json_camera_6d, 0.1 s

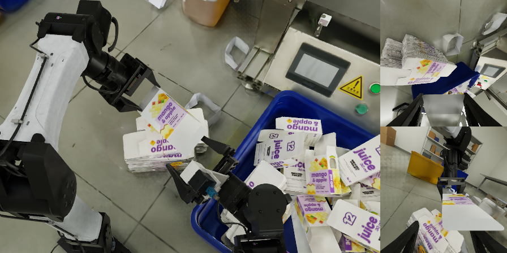R -10 49 599, -74 -61 28, 62 -78 -9, 81. L -98 -69 700, 54 34 77, 61 -79 -8, 63. Camera 802, 0 -46 -89
{"right": {"position": [-0.010, 0.049, 0.599], "rotation": [-0.275, -0.106, -0.956, 0.617, -0.782, -0.091], "gripper": 0.081}, "left": {"position": [-0.098, -0.069, 0.700], "rotation": [-0.579, -0.517, 0.631, 0.611, -0.787, -0.084], "gripper": 0.063}}

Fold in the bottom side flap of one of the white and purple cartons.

{"right": {"position": [0.006, 0.040, 0.597], "rotation": [-0.302, -0.167, -0.938, 0.618, -0.784, -0.060], "gripper": 0.081}, "left": {"position": [-0.098, -0.067, 0.699], "rotation": [-0.574, -0.515, 0.637, 0.616, -0.784, -0.078], "gripper": 0.060}}
